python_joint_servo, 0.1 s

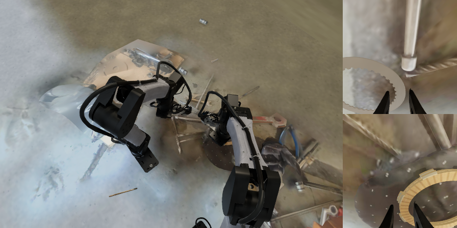R joints 45 124 96 -63 2 -51, 294 53 41, 1 -2 -100, 100 10 1, 25. L joints 19 83 38 -45 0 64, 190 298 14, -1 1 -100, -71 -71 0, 26. Camera 0 0 812, 24 32 -92, 79 -61 0
right.servo_j([0.778, 2.163, 1.684, -1.107, 0.032, -0.887])
right.gripper.move(0.025)
left.servo_j([0.326, 1.456, 0.656, -0.785, -0.008, 1.116])
left.gripper.move(0.026)

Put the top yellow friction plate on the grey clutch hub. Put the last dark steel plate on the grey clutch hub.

right.servo_j([0.772, 2.164, 1.684, -1.107, 0.031, -0.894])
right.gripper.move(0.026)
left.servo_j([0.324, 1.462, 0.656, -0.786, -0.008, 1.114])
